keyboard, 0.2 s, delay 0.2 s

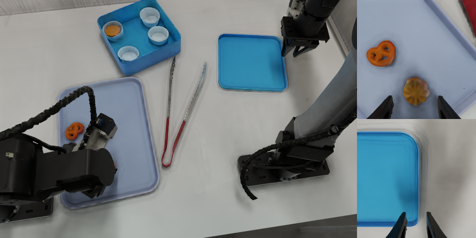R 295 540 427, -1 100 -2, 100 1 -6, 28. L -168 552 131, 19 92 35, 88 0 -48, 60. Camera 597, 0 92 40, 100 0 0

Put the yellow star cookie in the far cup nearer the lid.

R> a1 s1
